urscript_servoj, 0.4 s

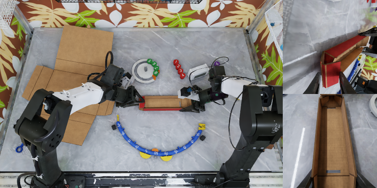R joints -1 115 63 -38 -48 -92, 330 -186 13, 0 74 -67, 100 0 0, 60. L joints -29 116 67 -14 39 -39, 329 1 34, 0 -72 -69, 1 -69 72, 28. Camera -4 -2 854, 41 -1 -91, -1 -100 0
servoj([-0.0198, 2.0068, 1.0976, -0.6621, -0.8393, -1.6039]) # right
rq_move(92) # right
servoj([-0.5021, 2.0161, 1.1725, -0.2513, 0.6734, -0.6863]) # left
rq_move(180) # left

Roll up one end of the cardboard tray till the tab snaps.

servoj([-0.0189, 2.0072, 1.0910, -0.6535, -0.8043, -1.6139]) # right
rq_move(102) # right
servoj([-0.5143, 2.0297, 1.1576, -0.1810, 0.6958, -0.7220]) # left
rq_move(197) # left
